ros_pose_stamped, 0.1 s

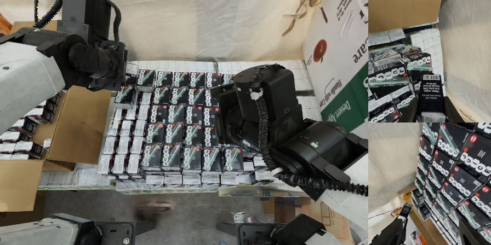R 283 -67 241, 68 33 -66, -63 -19 -75, 73. L 392 170 241, 60 1 -80, 79 -15 59, 33. Camera 53 1 631, 43 1 -90, 1 -100 -1
right_pose: {position: {x: 0.2834, y: -0.0674, z: 0.2408}, orientation: {x: -0.746, y: 0.521, z: -0.202, w: 0.362}}
right_gripper: {position: 0.0735}
left_pose: {position: {x: 0.3916, y: 0.1703, z: 0.2406}, orientation: {x: 0.719, y: 0.618, z: 0.244, w: 0.201}}
left_gripper: {position: 0.0332}

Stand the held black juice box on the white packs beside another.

right_pose: {position: {x: 0.2908, y: -0.0446, z: 0.2713}, orientation: {x: -0.701, y: 0.513, z: -0.236, w: 0.435}}
right_gripper: {position: 0.0737}
left_pose: {position: {x: 0.3908, y: 0.1403, z: 0.2752}, orientation: {x: 0.680, y: 0.603, z: 0.304, w: 0.285}}
left_gripper: {position: 0.0277}
